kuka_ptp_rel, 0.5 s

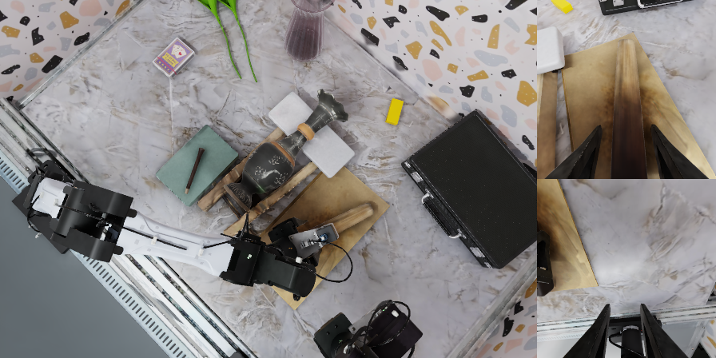R joints -3 78 56 -68 0 5, 212 -319 112, 0 0 -100, -15 -99 0, 40. L joints -64 134 96 -18 -29 -34, 321 -158 26, 66 -23 -72, -35 -94 -2, 67. Camera 247 -101 872, 12 12 -99, 69 -72 0

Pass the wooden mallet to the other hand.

R: GRIP(39.7)
L: PTP_REL {A1 -0.05, A2 0.07, A3 -0.14, A4 0.30, A5 -0.37, A6 0.26}
L: GRIP(4.3)
